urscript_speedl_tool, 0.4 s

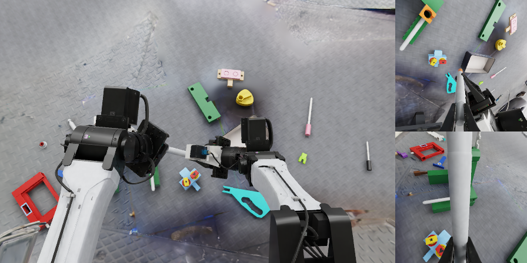R -9 700 199, -83 52 19, 12 -18 98, 15. L -80 597 187, 34 90 26, 51 -41 75, 11. Camera 875, 0 93 36, 100 0 0

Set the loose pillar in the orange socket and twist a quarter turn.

speedl(in_tool([0.000, 0.001, 0.000, 0.00, 0.00, 0.00]), a=5) # right
rq_move(186) # right
speedl(in_tool([0.000, 0.000, 0.001, 0.00, 0.00, 0.00]), a=5) # left
rq_move(255) # left
